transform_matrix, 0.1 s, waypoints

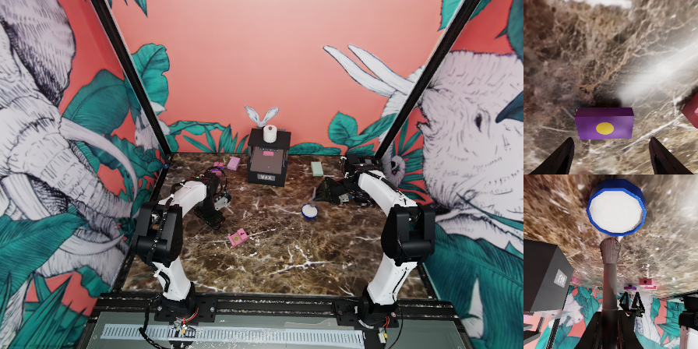R 380 -160 134, 11 63 -77, -99 0 -14, 13. L 300 262 43, -5 1 -100, -61 -79 2, 73. Camera -115 53 863, 64 1 -77, 2 -100 1
right matrix: 0.090 -0.990 0.107 0.380 -0.775 -0.002 0.632 -0.160 -0.626 -0.140 -0.767 0.134; gripper: 0.013
left matrix: 0.793 -0.607 -0.052 0.300 -0.607 -0.795 0.013 0.262 -0.050 0.021 -0.999 0.043; gripper: 0.073

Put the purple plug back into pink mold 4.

right matrix: 0.084 -0.991 0.100 0.381 -0.775 -0.002 0.632 -0.158 -0.627 -0.131 -0.768 0.122; gripper: 0.000
left matrix: 0.794 -0.608 -0.013 0.309 -0.608 -0.794 0.013 0.262 -0.018 -0.003 -1.000 0.027; gripper: 0.074
